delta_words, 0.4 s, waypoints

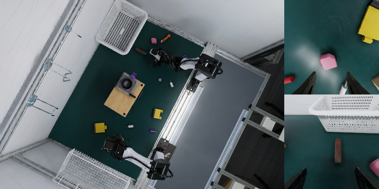R 61 1311 338, -83 46 30, 37 7 92, 92. L -172 1307 -266, -23 97 3, -35 -11 93, 59. Camera 1378, 0 100 4, 100 0 0

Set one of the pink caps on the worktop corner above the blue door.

R right 0 L right 3 down 22 tipnear 7 ccw 13 tipright 1 open 1
